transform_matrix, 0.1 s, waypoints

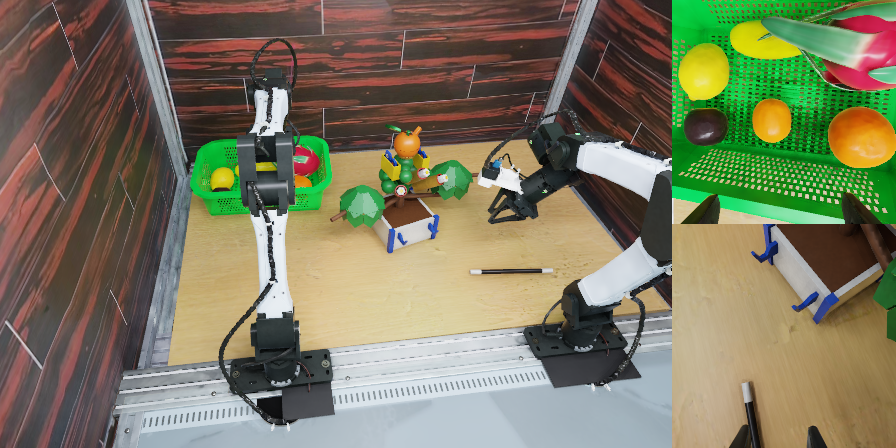R 246 -190 153, 19 58 -79, 94 -33 -2, 31. L 507 309 175, 39 18 -91, 5 -98 -17, 75. Camera -462 256 835, 72 -9 -68, -12 -99 0
right matrix: 0.272 0.944 0.188 0.246 0.745 -0.330 0.580 -0.190 0.609 -0.018 -0.793 0.153; gripper: 0.031
left matrix: 0.921 0.055 0.386 0.507 -0.016 -0.984 0.178 0.309 0.389 -0.170 -0.905 0.175; gripper: 0.075

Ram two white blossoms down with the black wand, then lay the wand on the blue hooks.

right matrix: 0.231 0.953 0.197 0.235 0.749 -0.303 0.589 -0.207 0.621 0.012 -0.783 0.116
left matrix: 0.940 0.070 0.333 0.502 -0.002 -0.978 0.209 0.317 0.341 -0.198 -0.919 0.162; gripper: 0.077
